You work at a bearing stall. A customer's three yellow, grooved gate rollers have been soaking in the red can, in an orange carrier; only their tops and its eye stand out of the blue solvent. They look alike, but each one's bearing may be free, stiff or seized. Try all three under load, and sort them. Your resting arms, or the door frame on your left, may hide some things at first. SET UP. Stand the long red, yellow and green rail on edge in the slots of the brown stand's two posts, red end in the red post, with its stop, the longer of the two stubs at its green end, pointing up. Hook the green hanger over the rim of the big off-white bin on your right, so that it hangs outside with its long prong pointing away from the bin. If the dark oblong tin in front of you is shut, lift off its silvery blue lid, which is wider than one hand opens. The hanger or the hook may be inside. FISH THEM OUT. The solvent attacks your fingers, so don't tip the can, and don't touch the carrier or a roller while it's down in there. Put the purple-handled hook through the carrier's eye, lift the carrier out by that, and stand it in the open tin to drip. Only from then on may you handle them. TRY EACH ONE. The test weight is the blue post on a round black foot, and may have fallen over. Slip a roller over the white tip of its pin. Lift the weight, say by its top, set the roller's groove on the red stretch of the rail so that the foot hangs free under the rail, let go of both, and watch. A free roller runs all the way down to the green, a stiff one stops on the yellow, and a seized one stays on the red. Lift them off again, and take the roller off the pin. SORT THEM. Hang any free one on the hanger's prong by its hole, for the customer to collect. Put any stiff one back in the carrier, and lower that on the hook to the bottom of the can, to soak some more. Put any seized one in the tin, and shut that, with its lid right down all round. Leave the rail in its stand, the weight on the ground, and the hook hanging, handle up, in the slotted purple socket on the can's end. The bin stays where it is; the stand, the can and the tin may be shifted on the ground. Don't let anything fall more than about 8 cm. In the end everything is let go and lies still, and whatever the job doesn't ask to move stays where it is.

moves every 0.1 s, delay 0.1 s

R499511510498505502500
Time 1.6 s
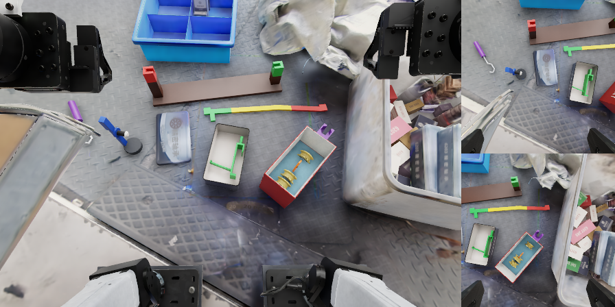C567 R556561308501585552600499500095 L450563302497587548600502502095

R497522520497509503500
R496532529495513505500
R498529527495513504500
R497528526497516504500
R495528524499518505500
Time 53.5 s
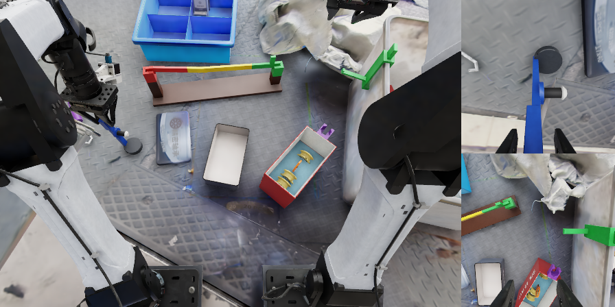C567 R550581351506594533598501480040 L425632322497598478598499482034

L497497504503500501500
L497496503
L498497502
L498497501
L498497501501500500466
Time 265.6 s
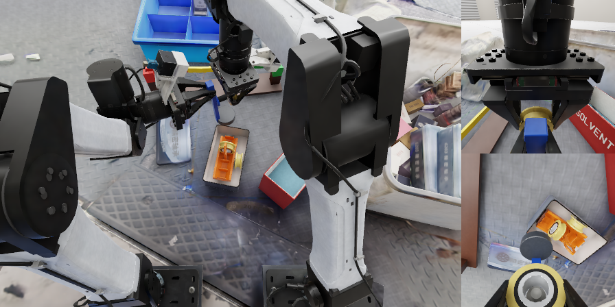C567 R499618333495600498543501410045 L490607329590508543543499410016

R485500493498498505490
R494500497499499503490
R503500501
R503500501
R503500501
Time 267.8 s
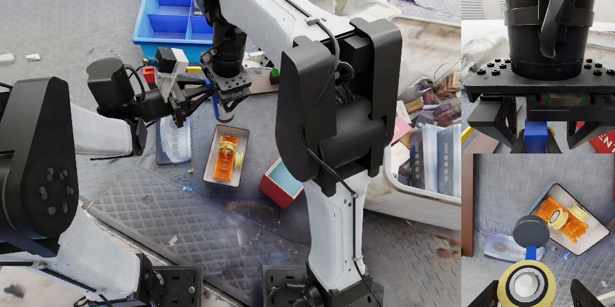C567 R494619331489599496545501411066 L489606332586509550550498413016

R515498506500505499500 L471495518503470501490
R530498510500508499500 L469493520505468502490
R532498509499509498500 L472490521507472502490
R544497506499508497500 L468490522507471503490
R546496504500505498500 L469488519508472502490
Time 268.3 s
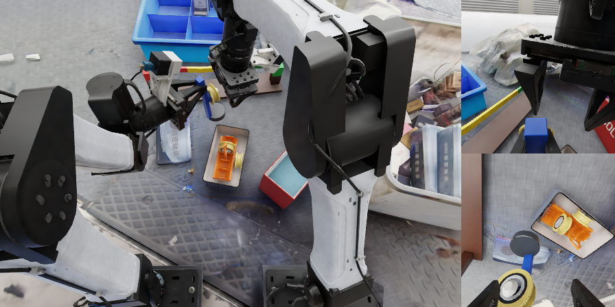C567 R500618335487599498539503408066 L484609335572512568569495428016

R536496501 L474490512507477502490
R537497500502498499500 L476491510506478501490
R539500497502495498500 L477491510506479501490
R543503494501493498500 L478492510506478501490
R532502499502494498500 L482490507506483501490
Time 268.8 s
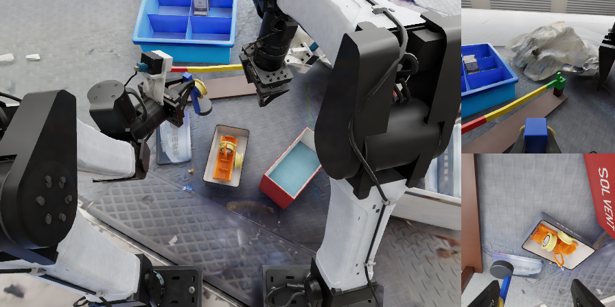C567 R517617333488599497537502407066 L477612339552515584585495448016

R532503500501494499500 L480493507506482502490
R534505498500493499500 L478496507505480502490
R537507495499493499500 L477497507505479502490
R528505497499495499500 L475499508505476501490
R515502500500496499500 L471500509505472501490
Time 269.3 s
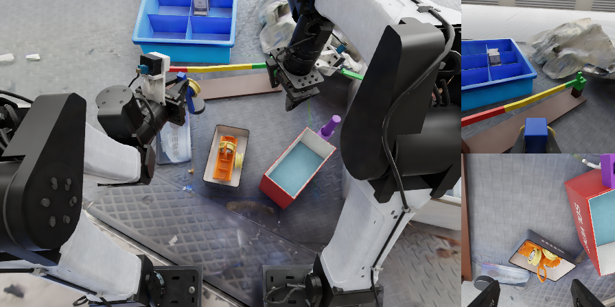C567 R531618332489599495541500409066 L473614341536517592593496464016

R504501501501496499500 L470496512506469501490
R499501500501497499500 L469490515507468501490
L469489515508467502490
L468490515507466502490
L471488518508471502490
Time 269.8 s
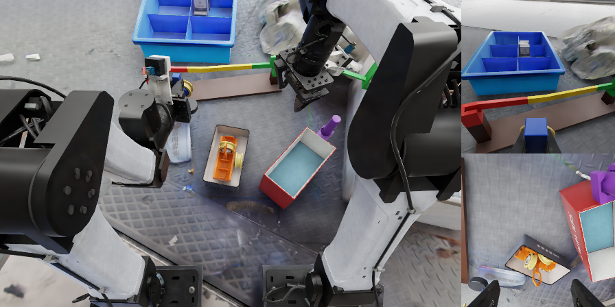C567 R532618332489599495544500410066 L469619345508521597600499492016

R501501502 L473485518508477501490
L475484517508482500490
L479486513507486500490
L483489511506488500490
L486492510505489501490
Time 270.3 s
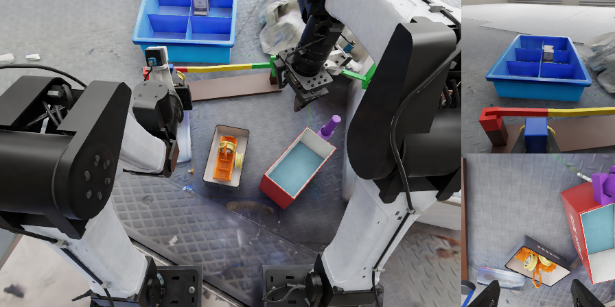C567 R533618332490599496544501410066 L464617351492519598600500508016

L488492510505490501490
L488491510505491501490
L488489507506492500490
L489489504506493500490
L489489502506494500490
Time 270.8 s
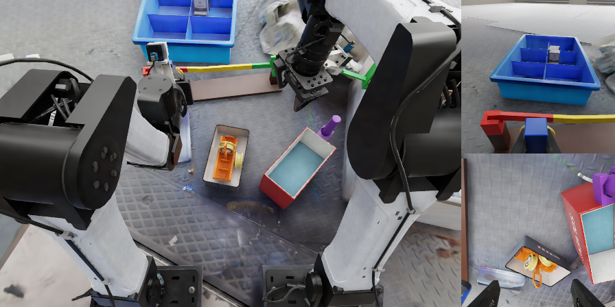C567 R533618332490599496544501410066 L464618353488519597599501512016

L490490502506494500490
L490490502505494500490
L490489502506494500490
L491488502506495500490
L494488502506497500490
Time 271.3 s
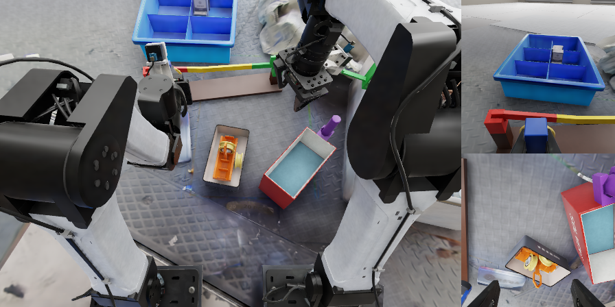C567 R533618332490599496544501410066 L462618353485519597599501515016

L497489502505498500490
L499491502504499500490
L500494501
L500498500
hold
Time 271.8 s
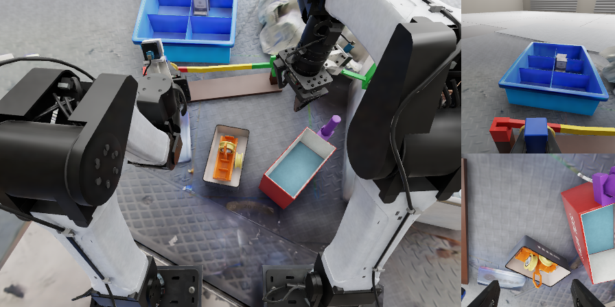C567 R533618332490599496544501410066 L461615354483514598598500518016

L501502499
L501502499
L500502499
L500502499
L501502500
L501502499
L501502499
L500502499
L501502499
L500502499
L500502499
hold
L498502506
L496502512498501500490
L496501517
L495499520
L496499514
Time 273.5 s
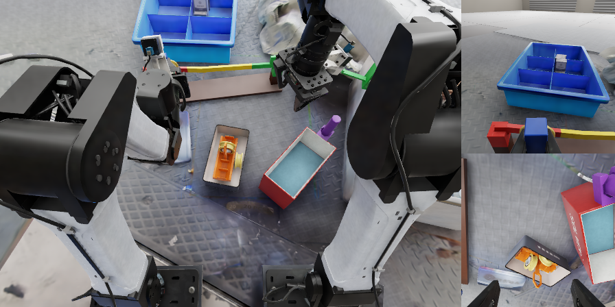C567 R533618332490599496544501410066 L461614358483514598599500517016

L498501512499501501490
L498501511
L498501513500500501490
L497499511
L497499510
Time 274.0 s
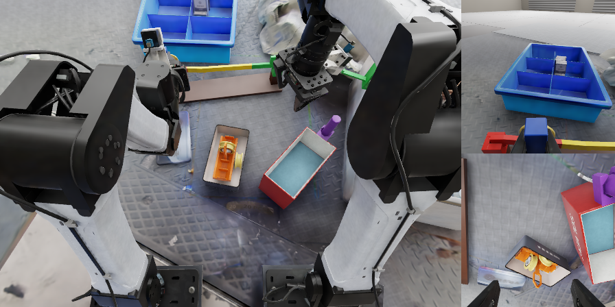C567 R533618332490599496544501410066 L461615361484514598599500516016

L496499510502500500490
L496500512
L496500512503500500490
L497496509503500500490
L498493507504500500490
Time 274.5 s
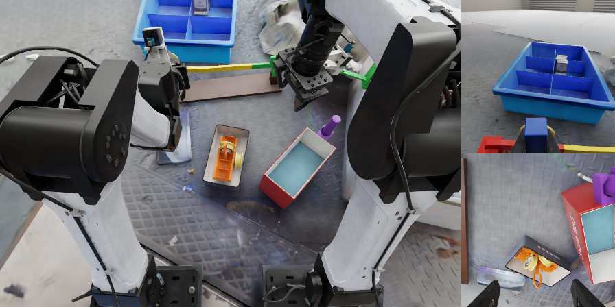C567 R533618332490599496544501410066 L460617363484515598599500516016

L498490506504500500490
L497489506504500500490
L497490505504500500490
L497490505504500500490
L498491504504499500490
L499494503
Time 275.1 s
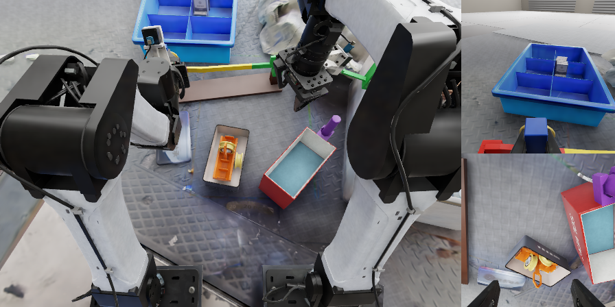C567 R533618332490599496544501410066 L460616364484513598599499516016

L500497501
hold
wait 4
L500506499498500501490
L500510499
L501511499497500500490
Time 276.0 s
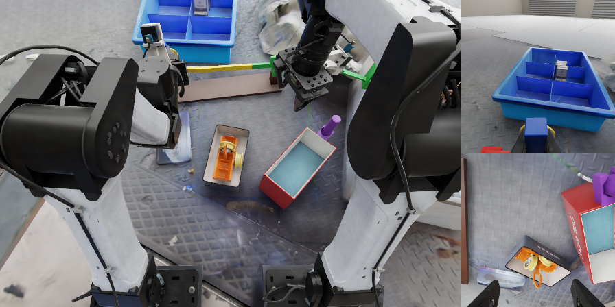C567 R533618332490599496544501410066 L460615365484511598599499516016

L501511499
L501509499497500500490
L500507499
L500509499
L500510499497500500490
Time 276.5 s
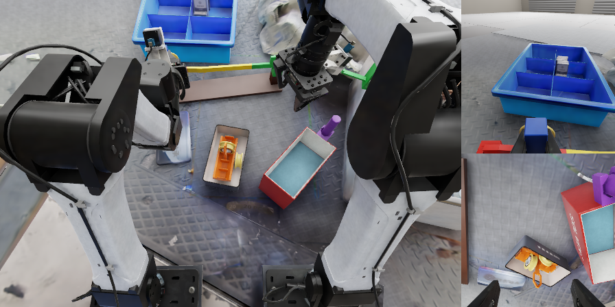C567 R533618332490599496544501410066 L460618365484513598599500516016

L500511499497500500490
L500507499
L501505499
L501506499
L501506499
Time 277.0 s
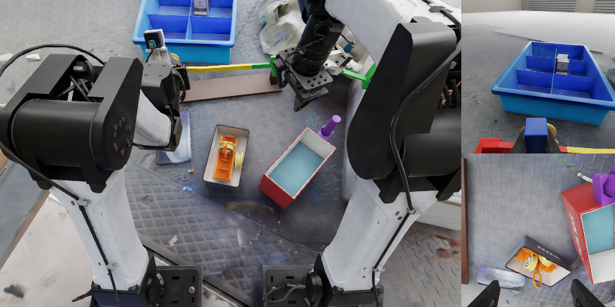C567 R533618332490599496544501410066 L460619365484514598599500516016

L500506499
L500506499
L500506499
L500505499
L500505499
L500504499
L500504499
L500504499
L500503499
L500502499
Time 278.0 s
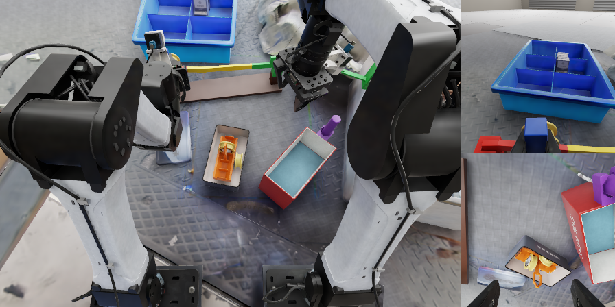C567 R533618332490599496544501410066 L460620365484515598599500516016

hold
hold
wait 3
L500501500500500500529
L500501500500500500529
L500501500499500500523
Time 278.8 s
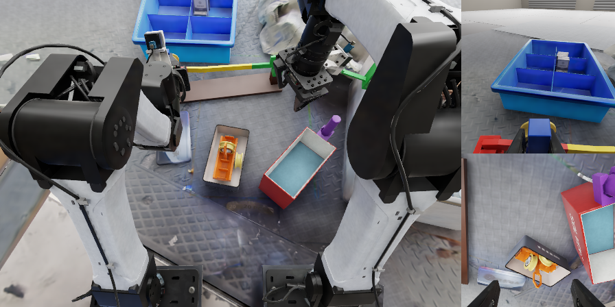C567 R533618332490599496544501410066 L460619365484514598599500516043

L500505499
L500506498
L500506498
L503497484498500500500
L507488470499500500500
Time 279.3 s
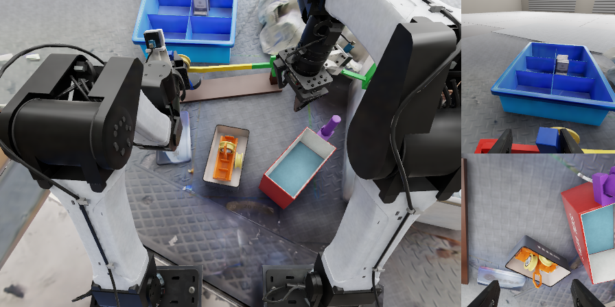C567 R533618332490599496544501410066 L460619365484514598599500516044

L511486460497499499500
L514484463497499499500
L511490472496498498500
L519489476493499499500
L527486478490499499500
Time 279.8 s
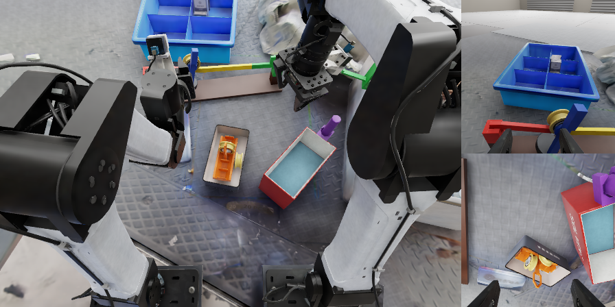C567 R533618332490599496544501410066 L466612353484516598599500516044

L523490483492500499500
L510500488493499500500
L497515494493497500500
L494517496493497501500
L495512497495498500500
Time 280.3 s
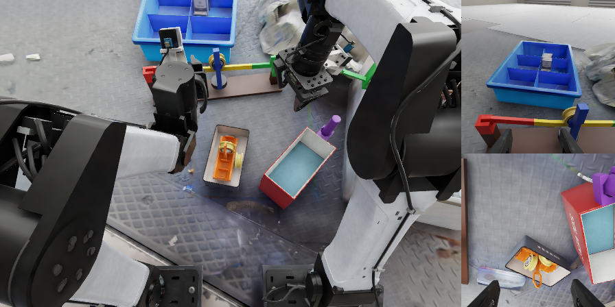C567 R533618332490599496544501410066 L473607349486520597599500514044

L496510498496499500500
L497507498
L498504499
L498503499
L499502499
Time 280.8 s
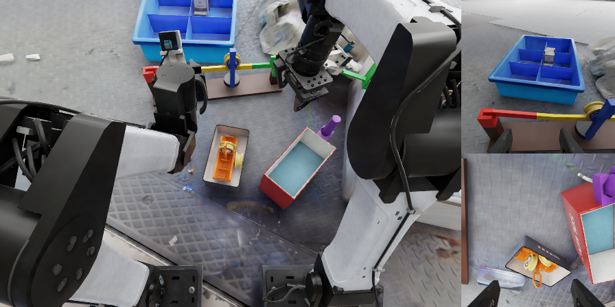C567 R533618332490599496544501410066 L473609349485523596599500515044

hold
hold
hold
hold
hold
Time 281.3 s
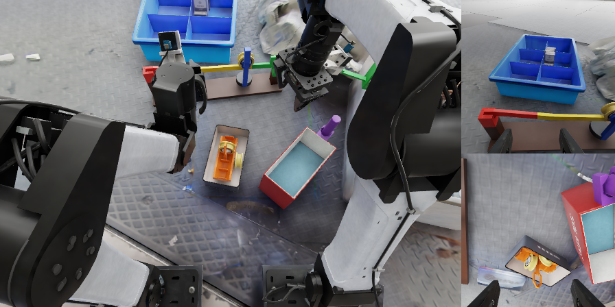C567 R533618332490599496544501410066 L472609349485523596599500515044

hold
hold
hold
hold
hold
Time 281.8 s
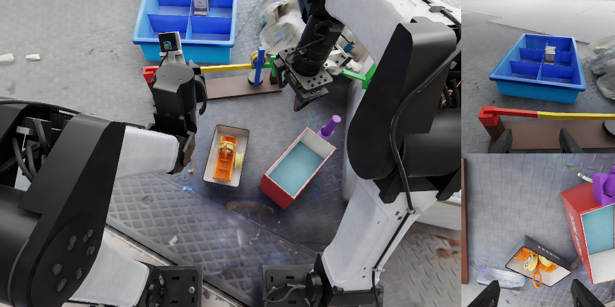C567 R533618332490599496544501410066 L472609348485523596599500515044

hold
hold
hold
hold
hold
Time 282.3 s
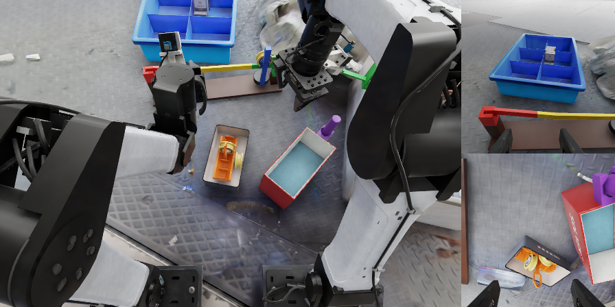C567 R533618332490599496544501410066 L472609348485523596599500515044

hold
hold
hold
hold
hold
